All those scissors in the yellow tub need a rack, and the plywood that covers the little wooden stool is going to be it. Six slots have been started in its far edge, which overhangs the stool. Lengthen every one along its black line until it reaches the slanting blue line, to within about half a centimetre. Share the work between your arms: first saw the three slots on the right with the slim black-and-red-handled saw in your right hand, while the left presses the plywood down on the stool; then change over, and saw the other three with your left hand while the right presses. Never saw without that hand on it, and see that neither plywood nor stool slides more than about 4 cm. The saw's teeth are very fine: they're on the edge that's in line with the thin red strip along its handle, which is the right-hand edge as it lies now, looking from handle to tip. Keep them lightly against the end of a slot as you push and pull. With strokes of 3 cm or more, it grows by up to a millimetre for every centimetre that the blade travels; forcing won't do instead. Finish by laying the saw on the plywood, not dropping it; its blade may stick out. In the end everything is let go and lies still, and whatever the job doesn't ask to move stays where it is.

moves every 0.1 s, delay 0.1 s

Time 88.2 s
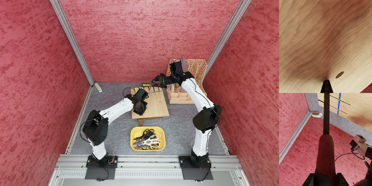C551 R523646390417551523507550414029 L510690361532591527549460577000

R501520503 L498512497497500502500
R501522503 L498511497497500502500
R501525505 L498511497497500502500
R502508497 L498511497497499502500
R503491490 L498511497497499502500
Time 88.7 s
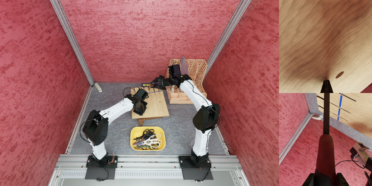C551 R522652392417550523507551415029 L510690361532591527549460577000

R503477482497499501490 L498511497497499502500
R505466477497499501490 L498512497497500502500
R505459472 L498512497497500502500
R505454468 L498511497497500502500
R504470474 L498511497497499502500
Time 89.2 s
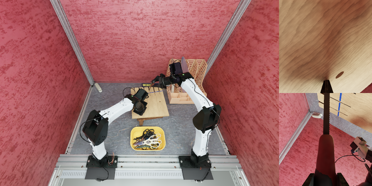C551 R523644389417551523507550414029 L510690361532591527549460577000

R503488481 L498511497497499502500
R502505489 L498512497497499502500
R501516496 L498511497497500502500
R500519499 L498511497497500502500
R501518501 L498511497497500502500
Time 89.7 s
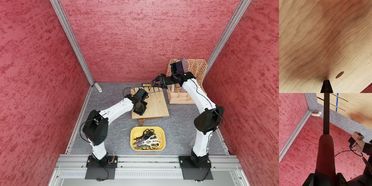C551 R523645387417551522507549413029 L510690361532591527549460577000

R501518502 L498512497497499502500
R501519503 L498512497497499502500
R501521504 L498511497497499502500
R501523506 L498511497497500502500
R502506498 L498511497497500502500
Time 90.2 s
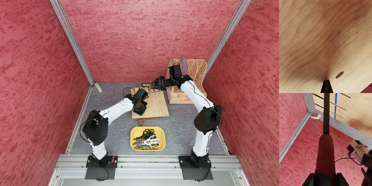C551 R522652389417550523507550414029 L510690361532591527549460577000

R502490491 L498512497497500502500
R503476484 L498511497497499502500
R504465478 L498511497497499502500
R505457474 L498511497497499502500
R505454469 L498512497497500502500
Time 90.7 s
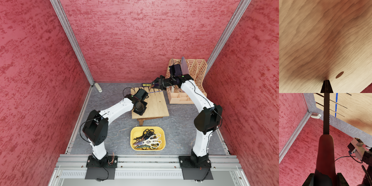C551 R523648388417551522507550413029 L510690361532591527549460577000

R504469474 L498512497497500502500
R503487480 L498511497497500502500
R502505489 L498511497497499502500
R501517495 L498511497497499502500
R501520499 L498511497497499502500
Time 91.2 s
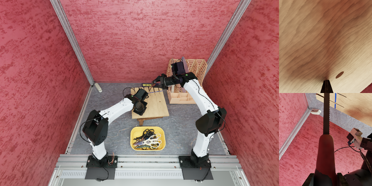C551 R523644384417550522507550414029 L510690361532591527549460577000

R501519499 L498511497497500502500
R501519501 L498511497497500502500
R502520502 L498512497497500502500
R502521503 L498511497497499502500
R502522504 L498511497497499502500
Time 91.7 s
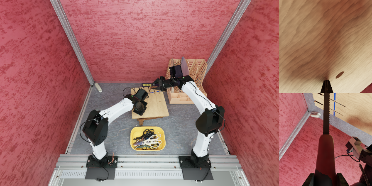C551 R522650387416550523507551414029 L510690361532591527549460577000

R501522504 L498511497497499502500
R501518506497499500490 L498511498497500502500
R501514507497499500490 L498512497497500502500
R501510505497499500490 L498511497497500502500
R502501507 L498511497497499502500
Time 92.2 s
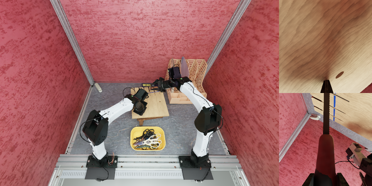C551 R522655390417551523507551414029 L510690361532591527549460577000

R502494508 L498512497497499502500
R502494506 L498512497497499502500
R503498502 L498511497497500502500
R504502498 L498511497497500502500
R504502498 L498511497497500502500
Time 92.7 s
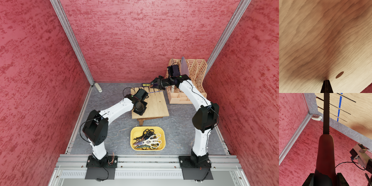C551 R521653392417551523507550414029 L510690361532591527549460577000

R503502499 L498511497497499502500
R502502500 L498511497497499502500
L498511497497499502500
L498512498497500502500
L498512497497500502500
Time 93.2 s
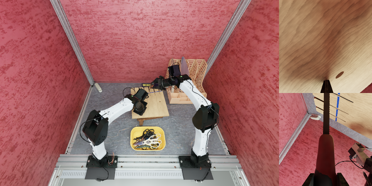C551 R522653392416550521508550413029 L510690361532591527549460577000

L498511497497500502500
L498511497497499502500
L498511497497499502500
L498511497497499502500
R501492495 L498511497497500502500
R501484489 L498511497497500502500
R502475484 L498511497497500502500
R502464480 L498512497497499502500
R502456475 L498512497497499502500
R503453471 L498511497497499502500
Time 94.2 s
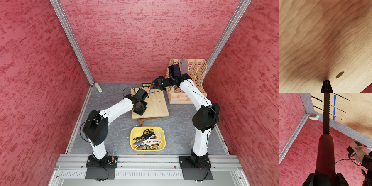C551 R523651390417551520508547412029 L510690361532591527549460577000

R504454469 L498511497497500502500
R503457468 L498511497497500502500
R501474477 L498512497497500502500
R499490485 L498511497497499502500
R498504494 L498511497497499502500
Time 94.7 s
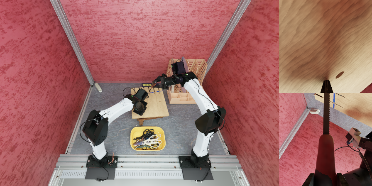C551 R524642384416550521508549413029 L510690361532591527549460577000

R498513499 L498512497497499502500
R498515501 L498512497497500502500
R498515503 L498512497497500502500
R498516505 L498511497497500502500
R498517506 L498511497497499502500
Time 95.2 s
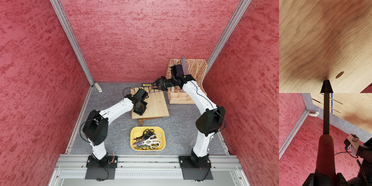C551 R524648385416550521508549413029 L510690361532591527549460577000

R498519508 L498511497497499502500
R498523509 L498511497497499502500
R498507501 L498511497497500502500
R499490492 L498511497497500502500
R500473484 L498511497497500502500
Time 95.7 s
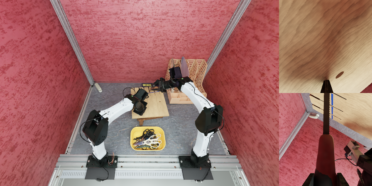C551 R523653387416550521508550414029 L510690361532591527549460577000

R502461479 L498511497497499502500
R503453474 L498511497497499502500
R503449470 L498511497497499502500
R502465475 L498512497497500502500
R500484482 L498511497497500502500
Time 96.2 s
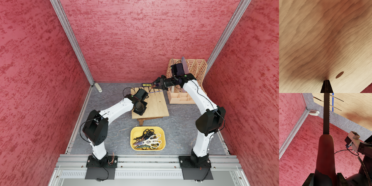C551 R524644384416550521508549413029 L510690361532591527549460577000

R499502490 L498511498497500502500
R498513497 L498511497497499502500
R498515500 L498511497497499502500
R498514502 L498511497497499502500
R498515504 L498511497497500502500
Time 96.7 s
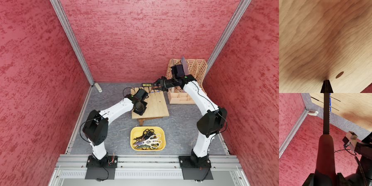C551 R524648383416550521508549413029 L510690361532591527549460577000

R498516506 L498511498497500502500
R498518508 L498511497497500502500
R498521509 L498512497497499502500
R498519507 L498512497497499502500
R498513509 L498511497497500502500
